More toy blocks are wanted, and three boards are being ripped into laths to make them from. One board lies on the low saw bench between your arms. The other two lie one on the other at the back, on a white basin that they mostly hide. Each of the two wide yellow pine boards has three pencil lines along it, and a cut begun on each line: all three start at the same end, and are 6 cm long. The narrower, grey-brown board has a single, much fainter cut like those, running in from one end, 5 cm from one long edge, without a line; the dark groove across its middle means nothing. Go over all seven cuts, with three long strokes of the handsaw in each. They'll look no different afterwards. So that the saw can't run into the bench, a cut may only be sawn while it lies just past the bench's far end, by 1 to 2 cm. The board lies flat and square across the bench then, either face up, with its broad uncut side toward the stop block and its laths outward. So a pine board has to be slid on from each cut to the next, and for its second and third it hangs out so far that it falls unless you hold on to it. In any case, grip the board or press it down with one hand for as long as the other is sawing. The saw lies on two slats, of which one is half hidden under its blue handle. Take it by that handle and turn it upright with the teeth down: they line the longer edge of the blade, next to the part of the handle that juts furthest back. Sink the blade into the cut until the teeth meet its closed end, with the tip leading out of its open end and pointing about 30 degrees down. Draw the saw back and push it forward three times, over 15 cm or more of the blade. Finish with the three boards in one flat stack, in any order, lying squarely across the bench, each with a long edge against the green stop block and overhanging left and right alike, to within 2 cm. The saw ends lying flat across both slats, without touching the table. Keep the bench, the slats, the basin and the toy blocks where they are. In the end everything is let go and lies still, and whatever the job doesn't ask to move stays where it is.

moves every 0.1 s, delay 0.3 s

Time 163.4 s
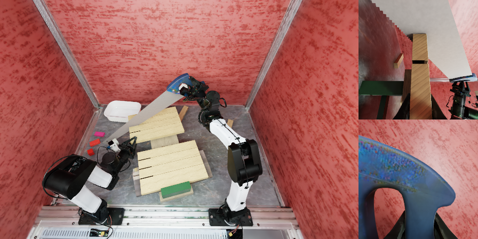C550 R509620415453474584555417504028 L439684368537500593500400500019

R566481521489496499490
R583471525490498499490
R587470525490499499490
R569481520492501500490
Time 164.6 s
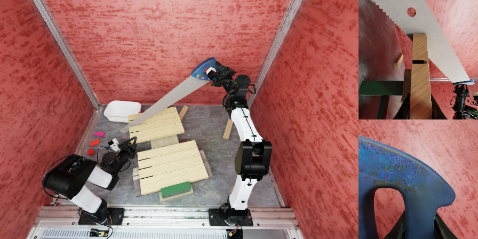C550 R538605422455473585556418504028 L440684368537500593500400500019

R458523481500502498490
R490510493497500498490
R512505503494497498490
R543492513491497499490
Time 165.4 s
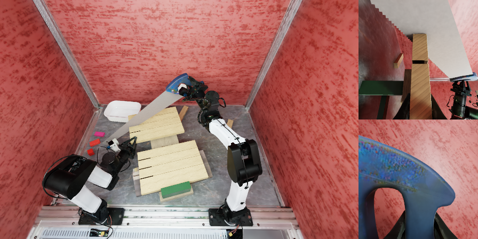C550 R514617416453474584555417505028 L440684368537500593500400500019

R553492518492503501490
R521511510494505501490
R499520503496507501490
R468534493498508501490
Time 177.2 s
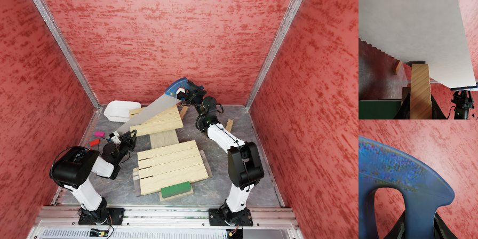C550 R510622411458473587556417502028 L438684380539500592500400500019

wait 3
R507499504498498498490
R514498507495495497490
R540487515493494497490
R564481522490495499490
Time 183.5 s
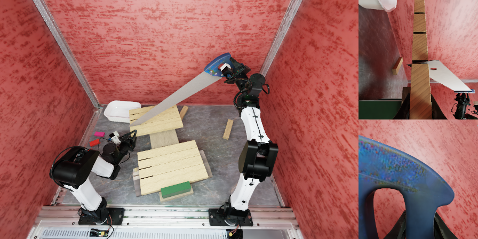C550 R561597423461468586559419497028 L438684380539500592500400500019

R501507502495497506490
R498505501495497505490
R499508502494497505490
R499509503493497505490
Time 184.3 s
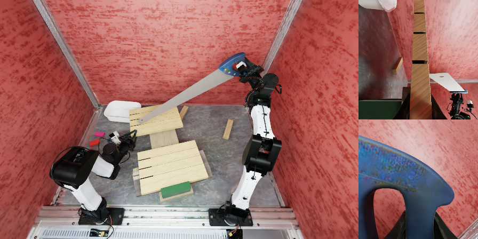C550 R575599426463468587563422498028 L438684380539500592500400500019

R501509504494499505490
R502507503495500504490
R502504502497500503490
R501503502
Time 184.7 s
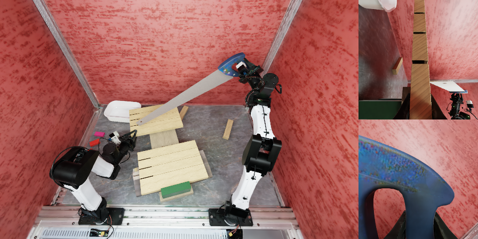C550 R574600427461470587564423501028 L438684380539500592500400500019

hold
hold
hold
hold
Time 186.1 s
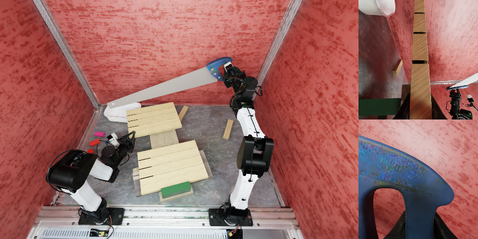C550 R558609430473474593584446509028 L436683375534499594503400498019

R491483486503501506490 L522467466511509489490
R501483487504502503490 L523467473511511489490
R505479486506501502490 L521468484510511488490
R504477485507500501490 L518468488510511488490
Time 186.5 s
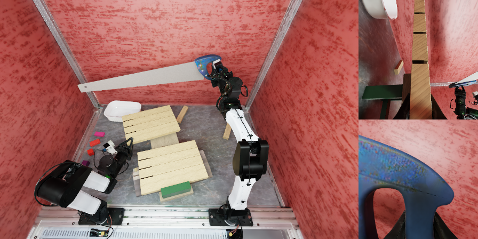C550 R544607427477473593591460511028 L435682364529498596505400497019

R502475484507499501490 L518489490502510491490
R502475484508499501490 L518510490495510495490
R501475485508499501490 L518509490495510495490
R501477487507499501490 L518507490496510495490
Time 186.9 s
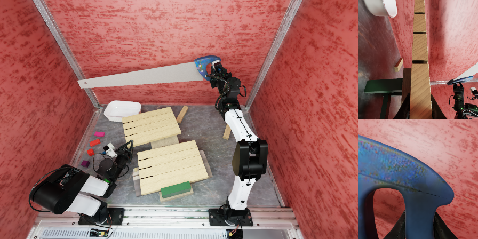C550 R545608428479475595592461510028 L436682361529498596505400496019

R501483492506499500490 L518506491497510496490
R500492496503499500490 L518506491497510496490
L518505491497510496490
R498506503 L518505491497510496490
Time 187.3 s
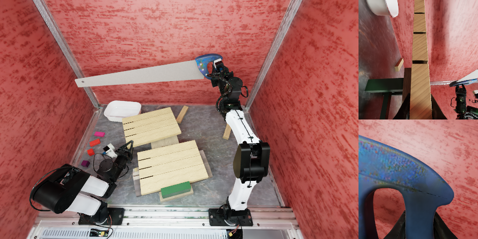C550 R545603424480470593592462508028 L436683361529498596504400497019

R499506504 L518504491497510497490
R499506504 L517502493498510498490
R499506504 L515500495499509499490
R500506504 L512500496500508499490
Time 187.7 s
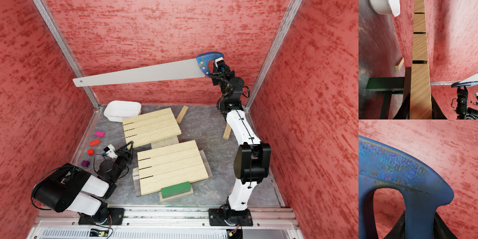C550 R545600423479467592592462507028 L437684360529499596502400499019

R500506503 L510500497500507500490
R500506504 L508499497500505500490
R500505503 L505499499500503500490
R500505503
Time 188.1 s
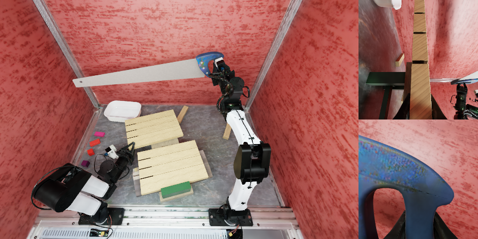C550 R545600423479467592592462508028 L439684359534500594500400500019

R500505503
R500504503 L499499501
R500503502 L499499501
R500502502 L499499501
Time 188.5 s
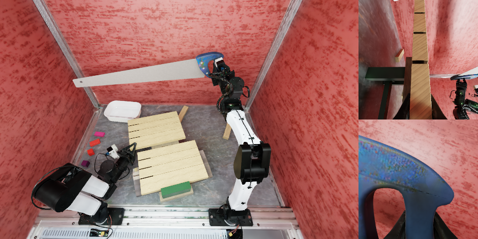C550 R545601423479468592592462508028 L441684359538500593500400500019

R500502502
R500502502 L499499501
R500501502 L499500501
R500501502 L499499501
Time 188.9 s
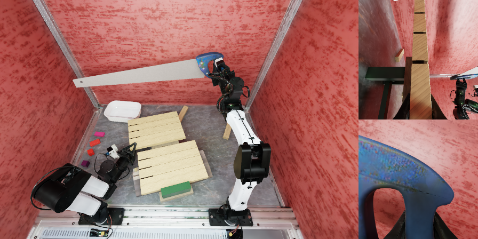C550 R545601423479468592592462508028 L441684359538500593500400500019

L499500501
hold
R500497499 L499500501
R500497498 L499500501
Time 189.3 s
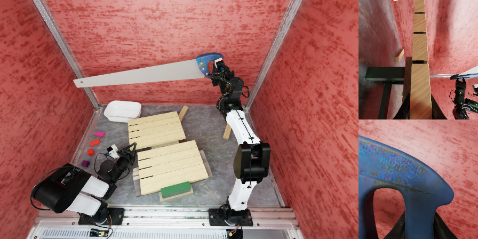C550 R545602424479469593592462508028 L441684359538500593501400500019

R500496498 L499499501
R500497499 L499500501500499500540
R500497499 L499500501500499500540
R500497499 L497499502500498498536
R500497499 L490500505499495496507
R500497499 L488501505498494496500
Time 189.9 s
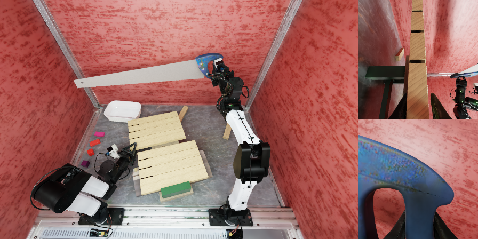C550 R545603424479469593592461508028 L442684358540500591503400499042

R500497499 L490502504497494496500
R500497499 L491502503497495496500
R500497499 L493502503498496497500
R500497499 L495502502499498498500
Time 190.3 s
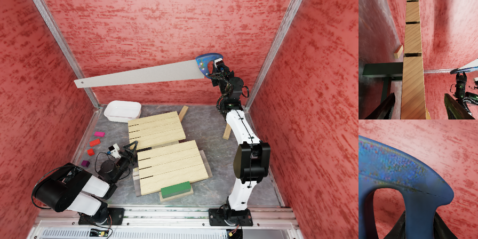C550 R545603424479469593592461508028 L443683358542499591503400498063

R500497499 L497502501
R500498499
hold
L508500495500509501500
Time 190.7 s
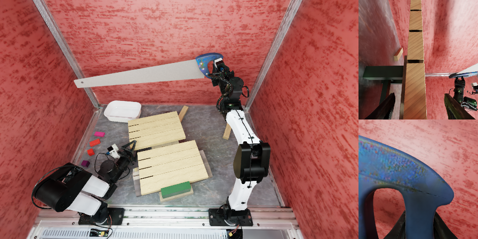C550 R545602424479469593592461508028 L442684359539499592500400499063

L515499491500519501500
L511499491500527500500
L508500492500532500500
L506501493500536500500
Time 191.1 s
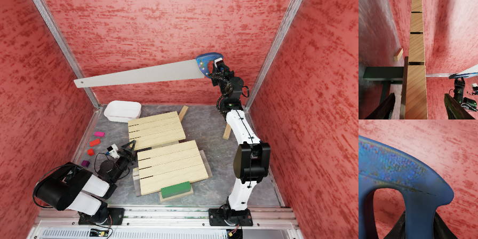C550 R545602424479469593592461508028 L441684359540499592500400499063

L510502490499541500500
L510501497499541499500
L508501504499539499500
L506503522497535499500
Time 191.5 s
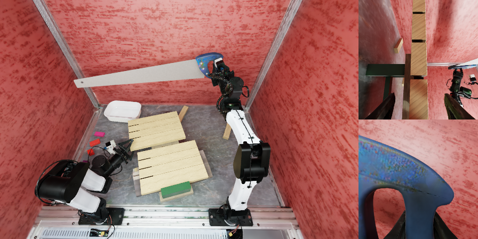C550 R545602424479469593592461508028 L437684361558500582499400501063

L503505534496531499500
L501505543495527500500
L499507545494524500500
L499507535495517500500
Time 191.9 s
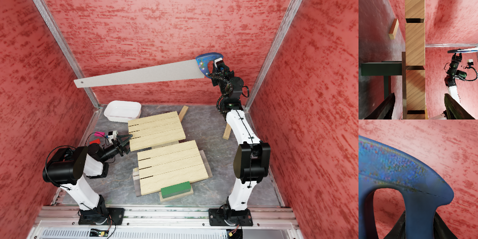C550 R545602424479469593592461508028 L436683370580498561498400499063

L498507527496512500500
L500509510495507499500
L501508502495505499500
L501508498495503499500
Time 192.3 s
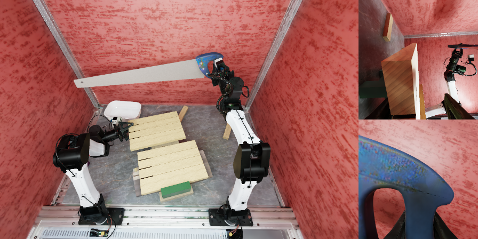C550 R545602424479469593592461508028 L435682387590497544499400496063

L501506498496503500500
L501506498497502500500
L500506499497502500500
L500505499
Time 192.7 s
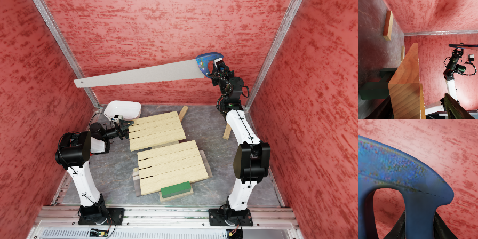C550 R545602424479469593592461508028 L435682389591497541498400498063

L500504500
L500503500
hold
hold
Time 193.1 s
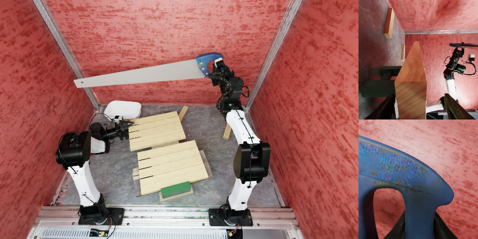C550 R545602424479469593592461508028 L435683388592498540498400500063

hold
hold
hold
L500500503
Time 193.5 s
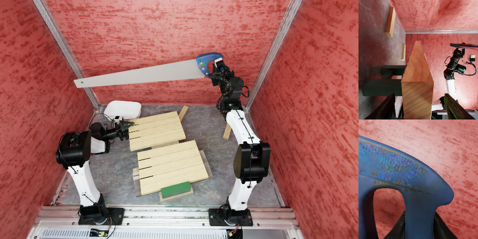C550 R545602424479469593592461508028 L435684388592499539498400501063

L501501506499501500500
L501501513
L502502518498503500500
L503502517499503500500
L503502512
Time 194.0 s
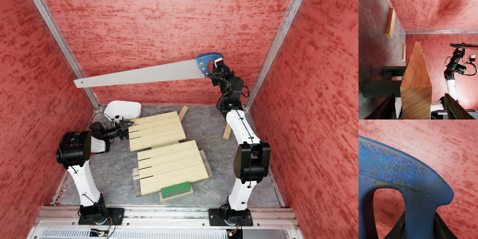C550 R545602424479469593592461508028 L435684390592499539498400500063

L503502503
L503501498
L504500497500501500460
L504500497500501500460
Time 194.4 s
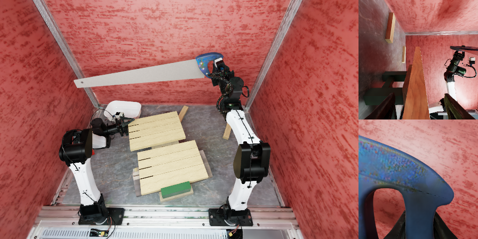C550 R545602424479469593592461508028 L434684395592499538499400500063

L503500497500501500460
L503500497500501500476
L503498497501501500481
L503498497500501500481
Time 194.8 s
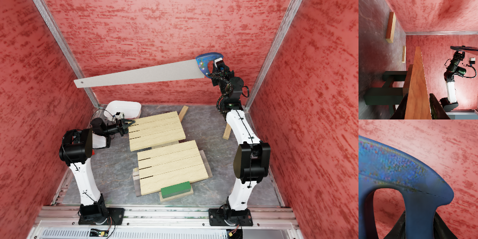C550 R545602424479469593592461508028 L434684395593499538498400501022

L503498497500501500481
L503498497
L503498497
L503498497
L503498497
L503498497
L502498498
L502498498
L502498498
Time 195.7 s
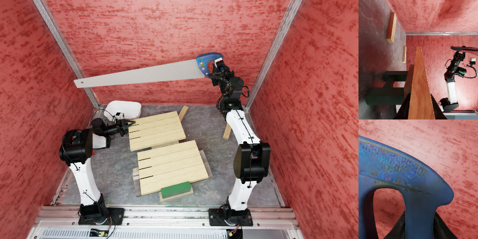C550 R545602424479469593592461508028 L434685395592499538499400501019

L502498498
L502498498
L502498498
L502498499
L501498499
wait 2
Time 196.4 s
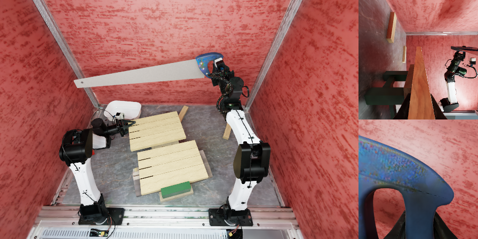C550 R545602424479469593592461508028 L434685395592499538499400501019

hold
R505506499498501500490 L499493501501500499490
R510512498497502500490 L499487502
R524526495492505501490 L499482502
R537535492489508502490 L497478505500498498490
R548540488487510502490 L495464508499496498490
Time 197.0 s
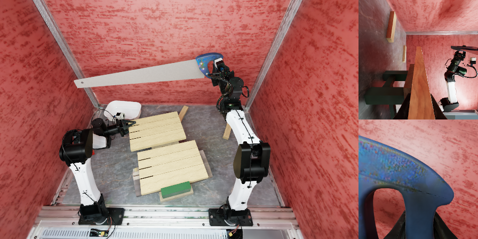C550 R545603424479469593592461508028 L435685395593499537499400501019

R552543487486511503490 L493450509499494498490
R551547487484510503490 L492435501502493498490
R548551488483509503490 L492427494504493497490
R546554489483508504490 L494441475504493497490
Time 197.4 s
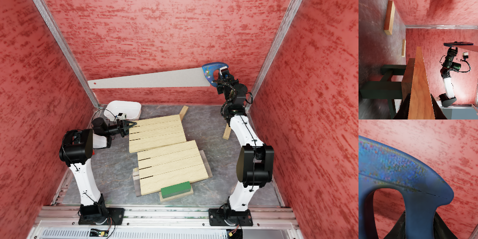C550 R556616422487481597593462505028 L437683392595500531499400503019

R544555489482508504490 L495460459502492497490
R544555489482507504490 L496482446501492497490
R544553488483507504490 L497491443501492498490
R543555487482506504490 L496494448502491498490
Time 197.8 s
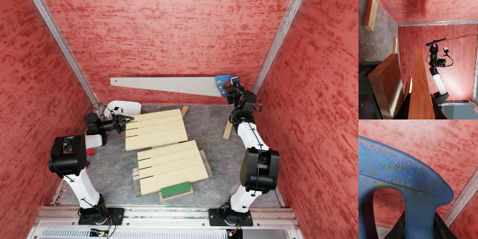C550 R574633418501498600593464498028 L438666384595498531498400498019

R541559488481506504490 L495495454503489498490
R531568489476503506490 L496499466503489498490
R521578491471500507490 L497505476502489498490
R505588492464495510490 L498508486501490499490
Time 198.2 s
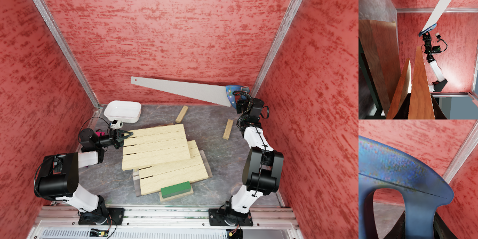C550 R591649413515516598594466491028 L441666359596498528498400501019

R494591492459492512490 L499510490500490499490
R487582492458490513490 L499508494500489499490
R483572491460489515490 L500508495498490499490
R482568489461489516490 L499505499498490499490
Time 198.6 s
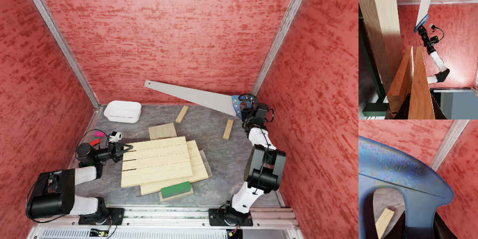C550 R601669409521542588595469492028 L443670344596498527499400499019

R481570486461489517490 L499502498500491500490
R481570485462490516490 L498500499501492500490
R480568484464490516490 L498499499502492500490
R480560485470491515490 L497500503502493500490
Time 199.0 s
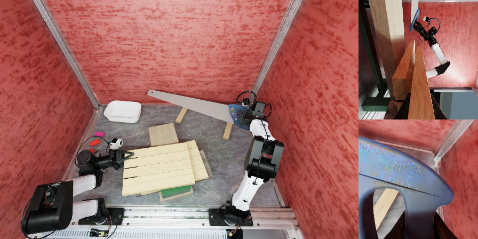C550 R602686409515571568597476503028 L445673337596499528498400502019

R479553486474491514490 L497500505502493500490
R479546487479491512490 L497501508503494501490
R479541489482491511490 L497503509504495502490
R482532493487493509490 L496504510505495503490
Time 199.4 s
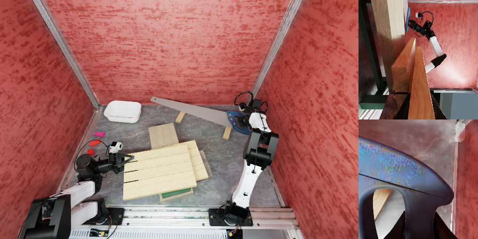C550 R603702409510588546598484509028 L446673333595499530498400503019

R483524498492494507490 L496504510506495503490
R483514503496495507490 L496501510508495503490
R482507507499496508490 L496500510509495503490
R487514502496497505490 L496500510509495503490
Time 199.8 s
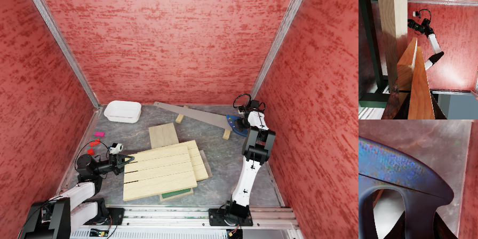C550 R605710409512593535598484509028 L446674333595500531498400507019

R493524493492498503490 L496500510509495503490
R491528489491497504490 L496500510509495503490
R487528489491496506490 L496499510509495503490
R483525491492495509490 L497499510509496503490
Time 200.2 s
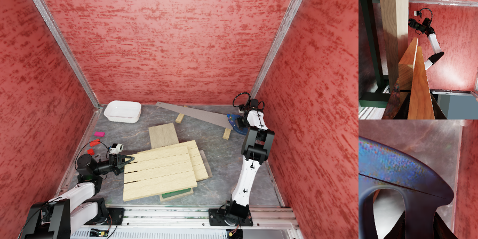C550 R607709410518592536598479506028 L446675333595501531498400508019

R482524492493494509490 L497499509509496502490
R482524492493494509490 L497499508508496502490
R482524492493494509490 L497499506508496502490
R482523492493494509490 L497499505508496502490
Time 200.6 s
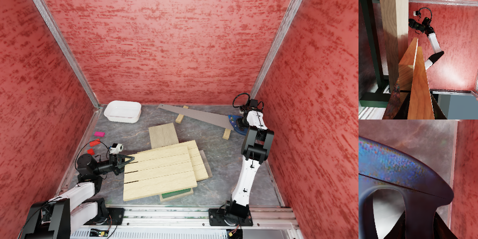C550 R609710410522592534597476504028 L446675333595501530498400507019

R484518492494494508490 L497499505508496502490
R488510493495495505490 L497499505508496502490
R491503495497495503490 L497499505508496502490
R492503495497496503490 L497499505508496502490
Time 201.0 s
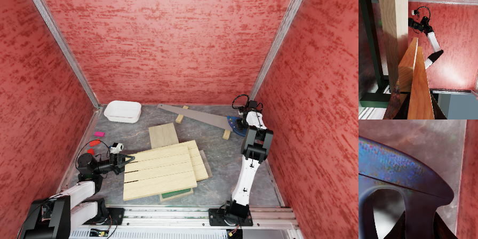C550 R607714409517593532598480505028 L446675333595501530498400507019

R492503495497497503490 L497499505508496502490
R494503496497498503490 L497499505508496502490
R495503497 L497499505508496502490
R497502499 L497499505508496502490
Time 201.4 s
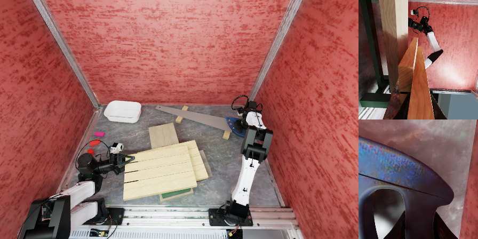C550 R606715409515594531598481508028 L446675333595501530498400507019

R499502500 L497499505508496502490
R499502500 L497499505508496502490
L497499505508496502490
L497499505508496502490
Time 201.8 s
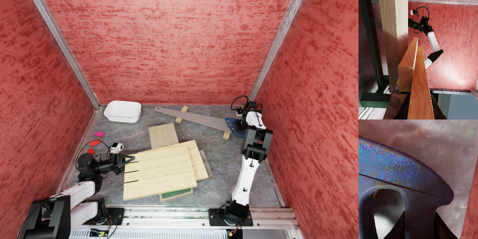C550 R605715408513595529598483511028 L446675333595501530498400507019

L497499505508496502490
L497499505508496502490
L497499505508496502490
L497495506508496502490
L497491507508495501490
L496490511507494501490
L494489514507493501490
L493489520505491500490
L491489525504490499490
L491490526503490499490
L491489524504490499490
L492492520504491500490
L493495517505492500490
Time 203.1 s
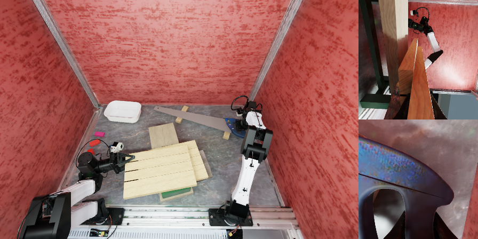C550 R604715408513595529598484510028 L446675335596501530498400507019

L494497515504492500490
L494499514503492501490
L494499513503492501490
L494499513503492501490
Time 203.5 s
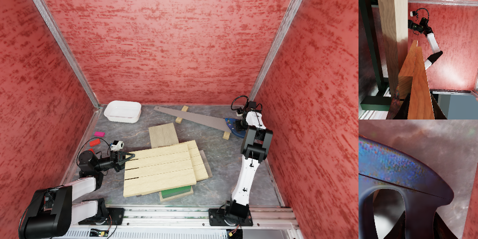C550 R604715408513595529598484510028 L446675337596500529498400507019

L494499513503492501490
L494499513503492501490
L494499513503492501490
L494499513503492501490
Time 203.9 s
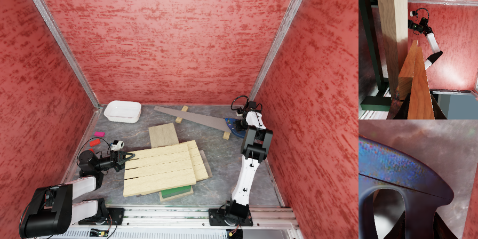C550 R604715408513595529598484510028 L446675337596500529498400507019

L494499512503492501490
L494499512503492500490
L494499511503492500490
L494499511503492500490
L494499510503492501490
L494499510503493501490
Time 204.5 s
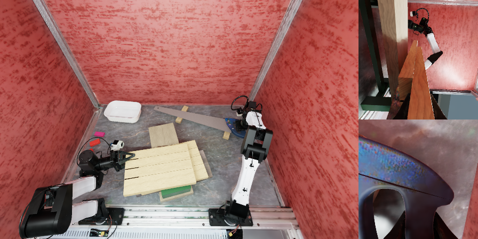C550 R604715408513595529598484510028 L446675337596500529498400507019

L494499510503493500490
L494499510503493500490
L494499510503493500490
L495498509503493501490
